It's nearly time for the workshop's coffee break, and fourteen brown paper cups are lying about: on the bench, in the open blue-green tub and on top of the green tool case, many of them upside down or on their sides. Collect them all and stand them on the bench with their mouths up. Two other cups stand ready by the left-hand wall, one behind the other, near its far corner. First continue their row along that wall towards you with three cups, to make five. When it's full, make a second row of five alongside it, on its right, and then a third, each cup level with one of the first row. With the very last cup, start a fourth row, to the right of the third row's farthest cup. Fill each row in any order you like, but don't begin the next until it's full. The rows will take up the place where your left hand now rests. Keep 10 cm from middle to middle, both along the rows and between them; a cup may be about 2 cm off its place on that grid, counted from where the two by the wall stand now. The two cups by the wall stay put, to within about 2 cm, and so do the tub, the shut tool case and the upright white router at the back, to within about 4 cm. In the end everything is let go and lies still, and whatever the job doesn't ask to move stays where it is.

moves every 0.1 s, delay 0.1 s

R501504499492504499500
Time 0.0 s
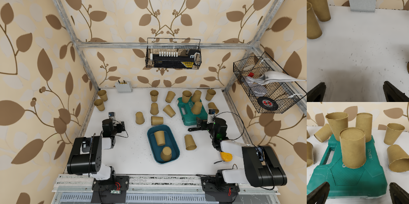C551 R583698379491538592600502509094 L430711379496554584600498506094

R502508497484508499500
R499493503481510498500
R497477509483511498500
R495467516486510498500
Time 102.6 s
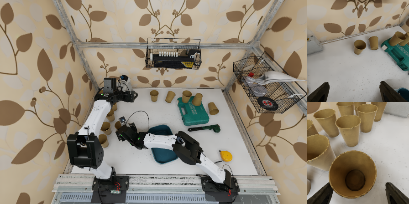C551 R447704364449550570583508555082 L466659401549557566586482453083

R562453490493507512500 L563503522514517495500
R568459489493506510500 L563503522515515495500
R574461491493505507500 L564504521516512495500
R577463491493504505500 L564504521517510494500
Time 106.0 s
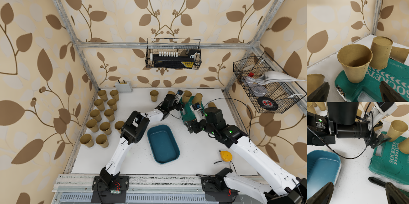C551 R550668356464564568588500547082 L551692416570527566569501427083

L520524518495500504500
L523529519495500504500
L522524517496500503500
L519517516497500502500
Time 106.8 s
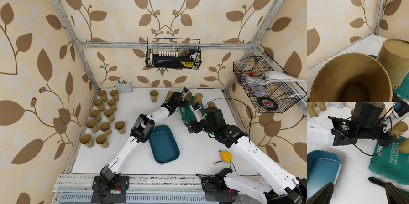C551 R550668356464564568588500547082 L563699426570528566569501427071

L500503500499500501489
L500504500499500501494
L500503500500500501494
L500504499500500501494
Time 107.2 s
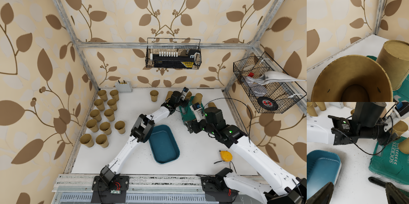C551 R550668356464564568588500547082 L563698427570528566569501427063

L500504499500500501504
L500503499
R500500507501504500500 L499493499
R501500513502507500500 L498483498
R499502520502511500500 L498466500502500498500
R497503525503513500500 L498449501504499497500
R495503530504515500500 L487437507509496494500
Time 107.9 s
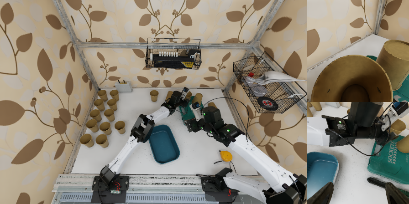C551 R550670359468565569590499543082 L563698427569529566569501427063

R495502534505517500500 L476426513514493491500
R494502538505519500500 L462423514518489489500
R493502540506520500500 L452422513521486487500
R493504542506521500500 L438427515522483485500
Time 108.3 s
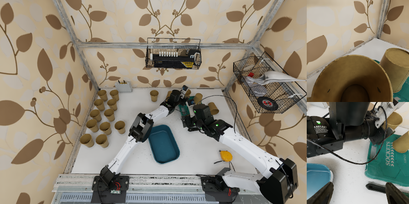C551 R547674368479565573595496530082 L559692428566525571573503431063

R493505543507522500500 L431431515523481484500
R492507544508523500500 L424437513522479484500
R491508545508523499500 L419441511520477484500
R491509545509523499500 L413446510518476484500
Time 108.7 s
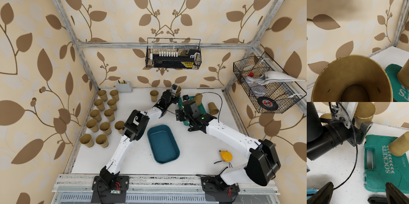C551 R544679380495564577599493512082 L539688432553512584584505446063

R491510545509523499500 L409448509517474483500
R491511545510523499500 L405454509514473484500
R491512544510523499500 L403461509511472485500
R491513543510522499500 L404469508507473487500
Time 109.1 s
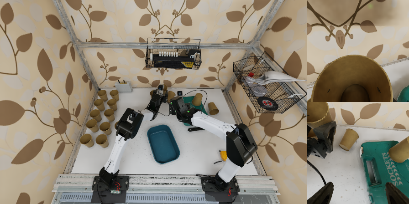C551 R539684395511559580599491493082 L513687436530502595595500470063

R491514541511521499500 L405476507503473489500
R490515540511520499500 L408484506498473492500
R490517538511519498500 L411491505495474494500
R490517536510517499500 L416497504490475497500
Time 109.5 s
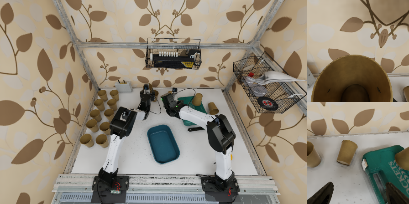C551 R535688408524553581597492477082 L488689440506503600600495494063

R491518533510515499500 L419504503486477499500
R493519530509513499500 L426506502485479501500
R494520528508511499500 L432503502485481501500
R495521525507509499500 L442494504490484501500
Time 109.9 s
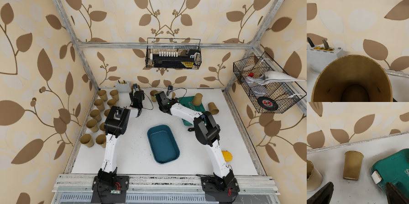C551 R529693422534544583593497463082 L461696443480519596598497521063

R496520524506507500500 L450487505494486500500
R500519519504505500500 L460489503498490500500
R502518516502504500500 L468494500500492500500
R507517511501504499500 L477499498500495500500
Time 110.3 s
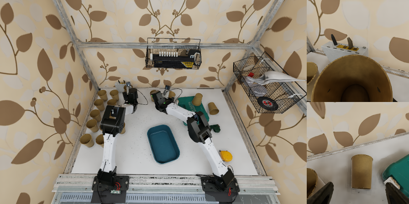C551 R525698429536540584592500460082 L446697445467526591594501533063

R509516509500503498500 L484502498500496500500
R508516504499503498500 L489502498
R506515502499502498500 L492502498
R504514501499502498500 L492501498
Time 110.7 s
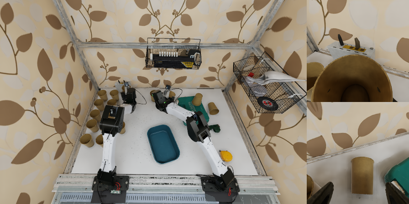C551 R526699431537540584591502459082 L443698445465527590593502536063

R504513500499502498500 L492500498
R504514500499502497500 L492500498
R504514500499502497500 L492500498
R504512500499502497500 L493500498
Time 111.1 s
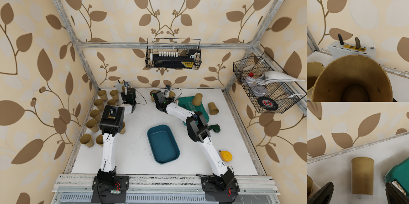C551 R526699431537539584591502459082 L443698445465527590593502536063

R504508500 L495500498
R504501500 L498500498
R503497500
R502496500 L501497500
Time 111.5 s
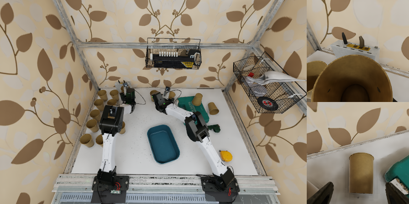C551 R527703431539540583591499458082 L441699445463527589593502538063

R501497500 L501496500
R500497500 L501496501
R500497500 L501497500
R499498500 L501497500
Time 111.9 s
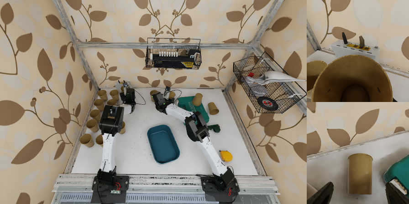C551 R527703431540539583590499457082 L441699445463527589593502538063

R499498500 L501497500
R499498500 L501497500
R499497500 L501498500
R500498500 L500498500
R499498500 L500498500
R499498500 L501498500
R499498500 L501498500
R500498500 L500498500
R500498500 L500498500
L500498500
R501506507501499502500 L501506501501501499500
R503514515502499503500 L502513501502502498500
R506525521501499503500 L502526501502502497500
R509539525 L502538500500502497500
R508547521497498500500 L502544500498502498500
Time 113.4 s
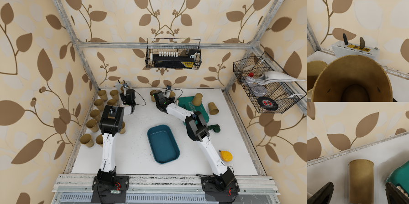C551 R529703435540537584590503456082 L441699444464524590593499538063

R506548516496498499500 L501546499496502499500
R502537510497498499488 L501535500497502500500
R499525508498498500488 L501525501498502500500
R497516504499498501475 L501518501498502500520
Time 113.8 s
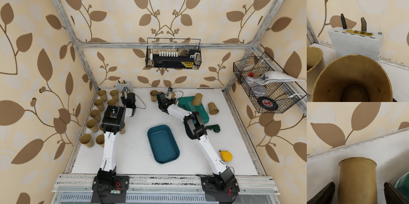C551 R534714440541538583589501455074 L441708444464526590593499538063

R496513503499498501481 L501516501498502500520
R495514501499497501489 L501517501497502500514
R495515500498497501490 L501517500497502500500
R496515500498498500490 L501518500497502500500
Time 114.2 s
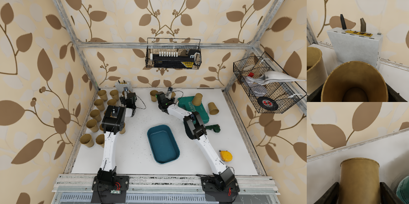C551 R533713441541538583589502455062 L441708444464525590593498537082

R497516499497498500490 L501518500497502500500
R498508496496499499490 L504509496496501501500
R499498493494499497490 L507497492495499501500
R497485494496498498490 L512486485494501500500
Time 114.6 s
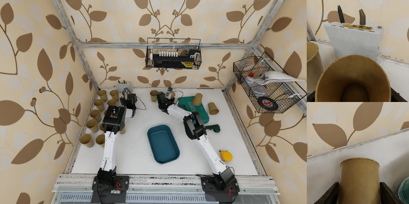C551 R533714441540538583590502456062 L442712444465527590593499536082

R494472495498498500490 L515478479493502499500
R484459494502492504490 L521468470491507492500
R474446493506487508490 L526462464488512486500
R467433489511480511490 L528460458484518478500
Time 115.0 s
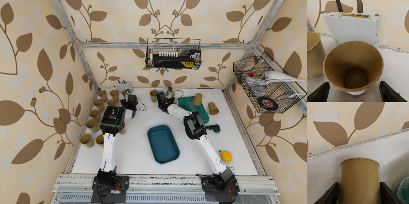C551 R532713440538540583591501459062 L445711436469537587594501533082

R462422488516475515490 L530463454480521472500
R459422484518469517490 L535464451476524467506
R456423482519465519490 L534467448473525463506
R451431477518461519490 L536467446471525461509
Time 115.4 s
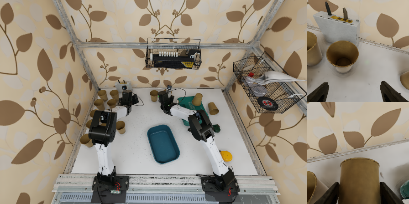C551 R525703436518538591597511477062 L452698427494552585597483517085

R447437472517457518490 L540461447471525458506
R444443467515454517490 L542453451473524458500
R443446463514452516490 L541447452474523457500
R444449462513451516490 L538447458476520460500
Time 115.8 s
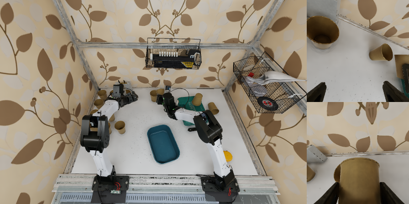C551 R510692427472528592594528520062 L460687414537567564585448506093

R447451460511451515490 L535448462478518462500
R454456463510455514490 L531457471482515469500
R459460463509458512490 L527469479484512475500
R464465468508464511490 L524483487489508483500
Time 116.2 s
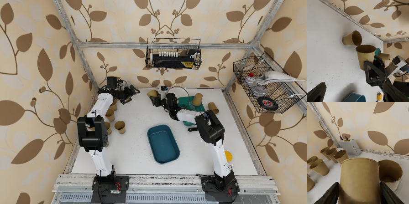C551 R496687418433518572572537558062 L467672408566559547564424505093

R467470474507470509490 L521488492493505490500
R474477481506479507490 L518490494497504494500
R480487484504487504490 L515491497499503497500
R488494488502493502490 L513491497499503498500
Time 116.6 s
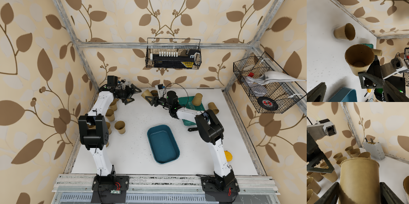C551 R487679413415508553551538577062 L471671407573555541557419508093

R492494493501496502490 L510491498500503498500
R493493494501497502490 L507490498
R494493495501497502490 L506491497
R494493495502497502490 L506491497
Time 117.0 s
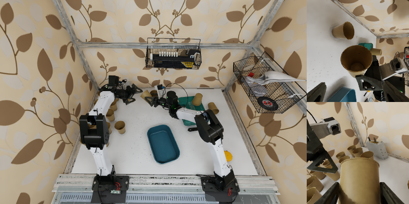C551 R486680412414508551549539578062 L472671407573555540557418508093

R494493495501497502490 L506491497
R495494496 L506492497
R496495498 L505495496
R498497499 L503498497
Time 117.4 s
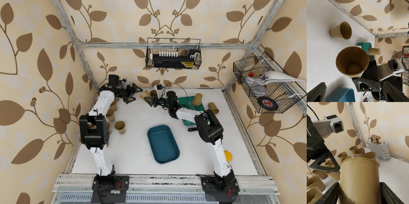C551 R485678410413507549547538579062 L473669407574554539556418507093

L501499498
hold
hold
hold
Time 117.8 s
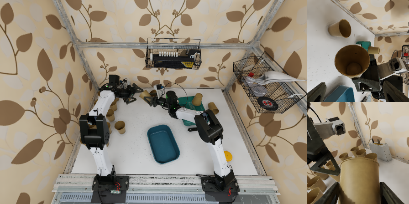C551 R485678410413506548546538580062 L474669406575554538556417507093

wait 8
L506508507502498500500
L513517514503496500500
L521527518502496501500
L525536518500496502500
L522534519499496502500
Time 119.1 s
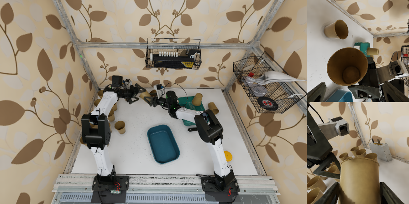C551 R485678410413506548546538580062 L479671408575552540555417505093

L518532517499496502500
L510525513499497502483
L505520510499497502483
L500516507500497502472
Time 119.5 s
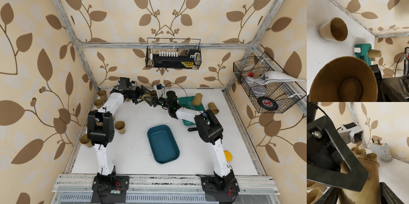C551 R485677410413506548547538580062 L486677411575553540555417507082

L501511506500498502481
R500503499 L501509504501499501489
R499503499 L501508503501499501492
R499503499 L501508503501499501493
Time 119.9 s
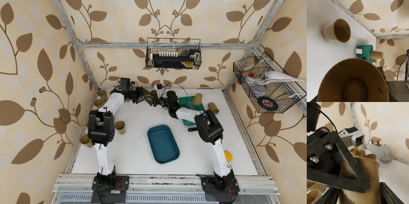C551 R485677411413505549547538580062 L486679412574554540556417508066

R499503499 L501508503501499501493
R499503499499500499515 L501508503
R499502499500500499515 L501507503
R499501498500500499511 L500506502
L498506500
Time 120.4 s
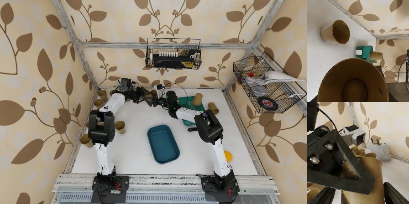C551 R485678411413506549547539579075 L487679413574553541556417507066

L496505499
R500498500 L496504499
R508494498502500501518 L497503499
R516491496503500501518 L498503499
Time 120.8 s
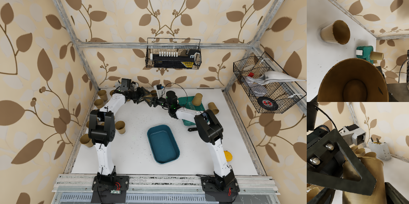C551 R485679411413507549547539579080 L487680413574553542556418506066

R526491492504501501509 L479511501500499509490
R533482490506502501500 L460518504502498519490
R545470496509508499500 L449514505506496523490
R552463502512514498500 L447506506510494525490
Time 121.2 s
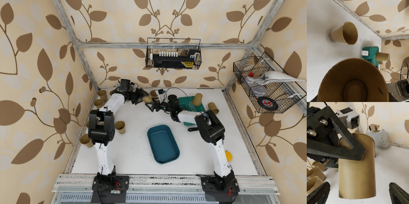C551 R490688406413514548549542576093 L482684414568560543563423507065

R559466504512519495500 L454497509515494525490
R565474505510522492500 L459492510518493526490
R572479506508525490500 L461486511521492527490
R578480508507527489500 L460479514524491528490
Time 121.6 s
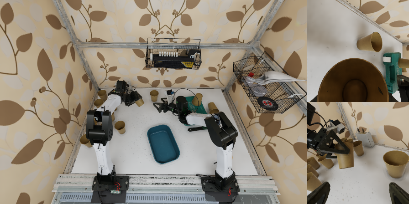C551 R504685404420517558560536572093 L469691415552570549578438507065

R583481508506529488500 L460477515525490528490
R585482508506530487500 L462476515526490528490
R587484507505531486500 L464477514525489528490
R588486507504532486500 L464477514525489527490
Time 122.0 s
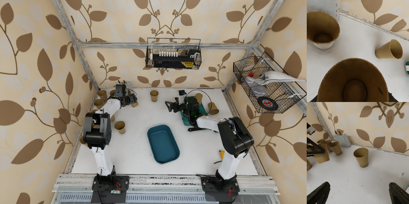C551 R527682404440523576580525555093 L459694417529572563591459505065

R588487507504531486500 L467475513524489526490
R586487506504530486500 L469473512524489524490
R581488506503528488500 L473473511522490522490
R576487506503526489500 L476472510521490520490
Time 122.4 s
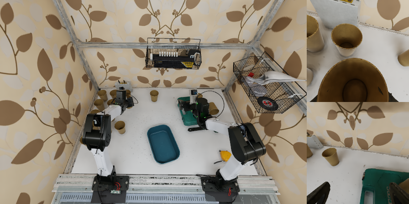C551 R554681406471528591596511527093 L448699417503565576598485510065

R566487507504522491500 L481475509518492516490
R559488507505519493500 L484479508516493513490
R547490509505515495500 L488484507512495508490
R538492511505511497500 L491490506509496504490
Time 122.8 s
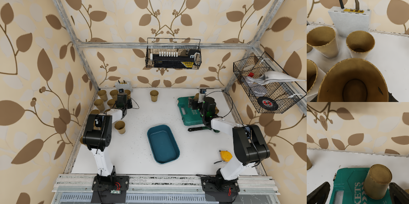C551 R572680409492529595600502507093 L442700418488556582599498515065

R527494511504507498500 L495494505506498502490
R520495511504505499500 L496498504504498501490
R514489509505504499500 L497498503503499501490
R510483508506503500500 L498495503503499501490
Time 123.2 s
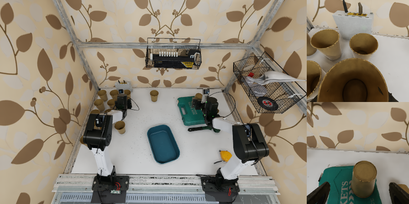C551 R579684410499531595600500501093 L441700418486553584599500517065

R508480507507503500500 L498492503503499501490
R508480507507503500500 L498492503503499501490
R508481507507503500500 L498492503503499501490
R508481506507503500500 L498492503503499501490
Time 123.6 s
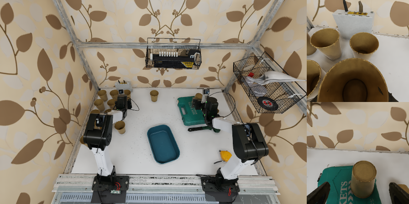C551 R579684411499531595600500501093 L441701418486553584599500517065

R508483506506503500500 L499493503
R506489503504502500500 L499494502
R503494501 L500495502
R501498500 L500496501
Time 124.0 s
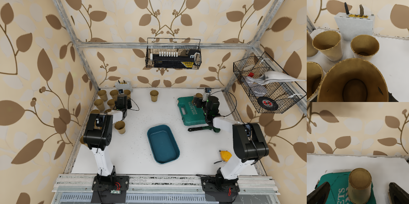C551 R581680412501526597600500499093 L441700419484551584598501518065

L500497501
L500497501
L500497501
L501497501
L501497501
L500497501
L500497501
L500497501
L501497501
L501497501
L500497501
L500497501
L500498501
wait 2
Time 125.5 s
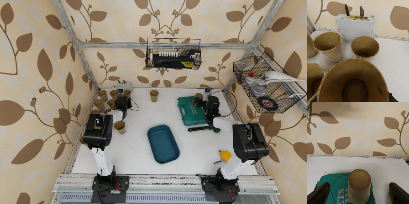C551 R582680412501525597600500499093 L441699419484551585598501518065

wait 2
R499504507502500500500 L502502501505500499490
R499508515504499500500 L505505502509500498490
R499519523504499500500 L504518499508500498490
R500528528503499500500 L504535494504500498490
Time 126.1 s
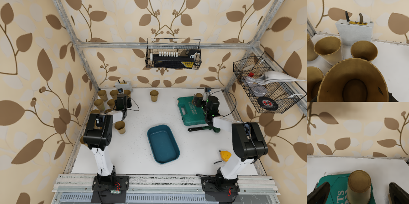C551 R582680413501524597600500499093 L441697420485547587598499518065

R499529525 L503543493
R498524522502499501500 L502541492498500499490
R497514516503499501474 L502529493
R498509513503499501474 L502521494498499499490
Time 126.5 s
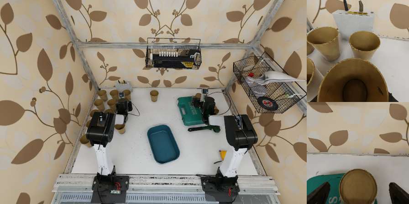C551 R582692421502526597600500498087 L441706419485545588598498517065

R498504508503499501467 L502518495498499499519
R498503505502499500481 L502519494497499499519
R498503504501499500490 L501519494497499499514
R498503503501499500492 L501518494497500499500
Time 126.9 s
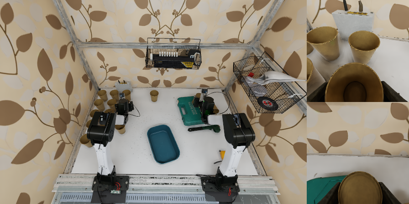C551 R583693423502525597600500498056 L442706419485544589598498517083

R498503503501499500492 L501518494497500499500
R498504503501499500492 L501519493496500499500
R498501500498500500490 L501513489494499499500
R499497496495500500490 L502502486493499500500
